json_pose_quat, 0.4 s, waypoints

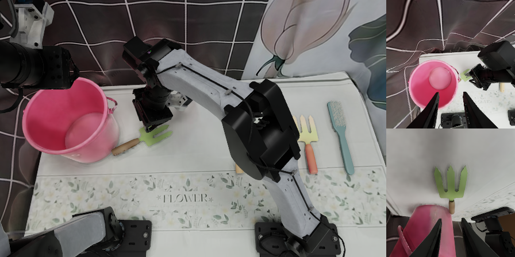R 278 155 82, -21 38 -90, -87 -49 0, 37. L 280 266 309, 50 -3 -87, -2 -100 2, 44. Camera -3 0 700, 40 4 -92, 2 -100 -4
{"right": {"position": [0.278, 0.155, 0.082], "rotation": [0.113, -0.843, 0.491, 0.190], "gripper": 0.037}, "left": {"position": [0.280, 0.266, 0.309], "rotation": [0.013, 0.966, -0.007, 0.259], "gripper": 0.044}}

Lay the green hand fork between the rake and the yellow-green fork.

{"right": {"position": [0.262, 0.191, 0.038], "rotation": [0.113, -0.845, 0.487, 0.190]}, "left": {"position": [0.280, 0.266, 0.308], "rotation": [0.010, 0.967, -0.008, 0.256]}}
